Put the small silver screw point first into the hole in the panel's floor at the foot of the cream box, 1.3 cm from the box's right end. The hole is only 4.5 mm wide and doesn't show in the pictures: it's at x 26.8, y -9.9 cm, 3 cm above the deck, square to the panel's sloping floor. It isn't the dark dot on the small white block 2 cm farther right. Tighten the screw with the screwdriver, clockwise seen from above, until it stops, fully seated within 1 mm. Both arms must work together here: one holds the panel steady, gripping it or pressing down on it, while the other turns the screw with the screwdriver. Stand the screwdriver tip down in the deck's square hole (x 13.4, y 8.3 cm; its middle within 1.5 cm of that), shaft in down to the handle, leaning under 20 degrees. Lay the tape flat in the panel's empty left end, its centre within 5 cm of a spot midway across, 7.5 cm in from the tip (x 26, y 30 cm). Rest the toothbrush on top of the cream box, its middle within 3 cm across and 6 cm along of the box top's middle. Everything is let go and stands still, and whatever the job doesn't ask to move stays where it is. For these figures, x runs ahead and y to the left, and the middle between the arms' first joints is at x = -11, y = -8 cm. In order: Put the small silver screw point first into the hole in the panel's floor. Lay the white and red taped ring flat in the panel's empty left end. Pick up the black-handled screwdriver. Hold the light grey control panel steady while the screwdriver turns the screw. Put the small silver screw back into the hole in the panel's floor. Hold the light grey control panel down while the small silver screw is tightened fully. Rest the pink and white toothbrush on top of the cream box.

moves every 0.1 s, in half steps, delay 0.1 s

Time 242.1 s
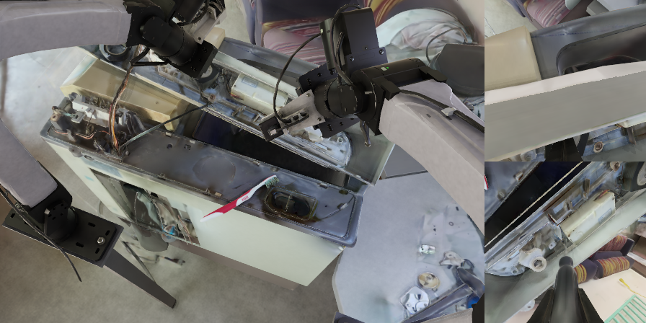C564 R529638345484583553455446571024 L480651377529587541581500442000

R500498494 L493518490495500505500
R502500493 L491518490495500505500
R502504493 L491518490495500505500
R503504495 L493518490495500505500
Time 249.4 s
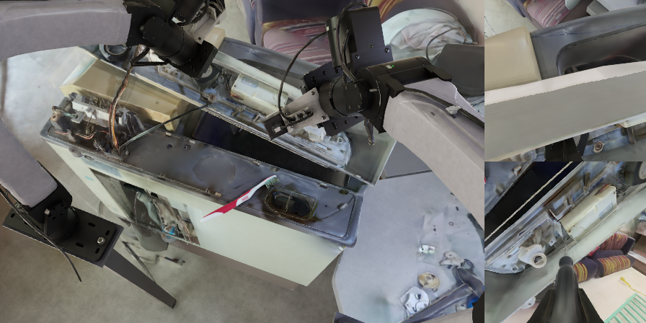C564 R531637346484583553456446572024 L480651377529587541581500442000

L491518490495500505500
R503502497 L491518490495500505500
R503502497 L493518490495500505500
R503502497 L493518490495500505500
R503502497 L491518490495500505500
R503502497 L491518490495500505500
R501502498 L491518490495500505500
R501502498 L493518490495500505500
R501502498 L493518490495500505500
R503504497 L493518490495500504500
R503504495 L491518490495500505500
R503504495 L491518490495500505500
R503504495 L493518490495500505500
R503504495 L491518490495500505500
R503506495 L493518490495500505500
R503506495 L493518490495500504500
R502506493 L491518490495500505500
R502506493 L491518490495500505500
R502506493498502499490 L491518490495500505500
R504508493 L493518490495500505500
R504508493 L493518490495500504500
R504508493 L491518490495500505500
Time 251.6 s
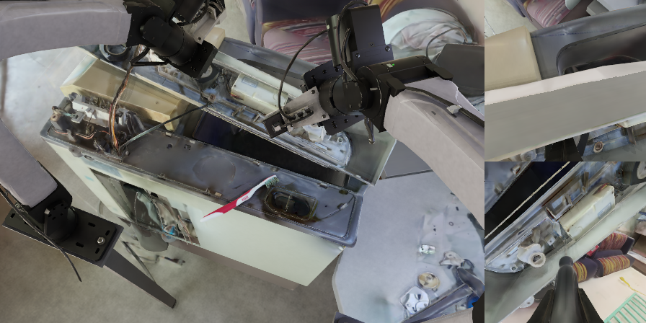C564 R531637346484583553456446572024 L480651377529587541581500442000

R501504496 L493518490495500505500
L493518490495500505500
L491518490495500505500
L491518490495500505500
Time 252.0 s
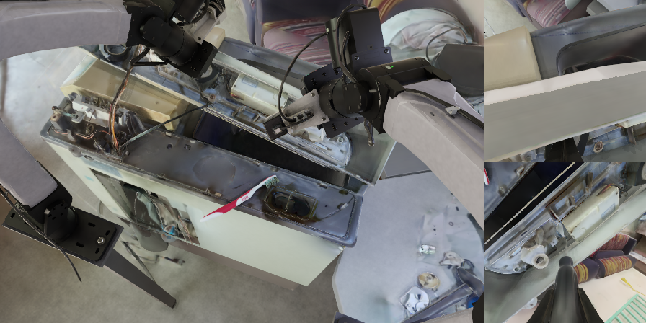C564 R531638345484584552456447572024 L480651377529587541581500442000

L491518490495500505500
L493518490495500505500
L493518490495500504500
L491518490495500504500
L493518490495500505500
L493518490495500505500
